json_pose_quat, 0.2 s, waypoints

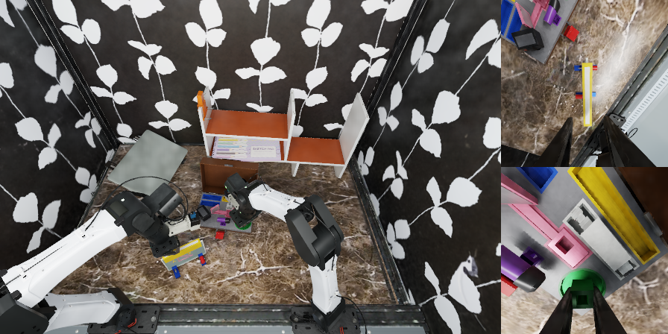R 322 -47 32, 16 12 -98, 63 -78 1, 26. L 168 156 164, 8 -17 -98, -89 -46 1, 44. Camera -131 -64 882, 65 -1 -76, 0 -100 2
{"right": {"position": [0.322, -0.047, 0.032], "rotation": [0.030, -0.938, -0.331, -0.098], "gripper": 0.026}, "left": {"position": [0.168, 0.156, 0.164], "rotation": [0.052, 0.852, -0.515, 0.080], "gripper": 0.044}}

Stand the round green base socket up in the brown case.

{"right": {"position": [0.321, -0.047, 0.029], "rotation": [0.030, -0.938, -0.331, -0.101], "gripper": 0.000}, "left": {"rotation": [0.051, 0.852, -0.515, 0.081]}}
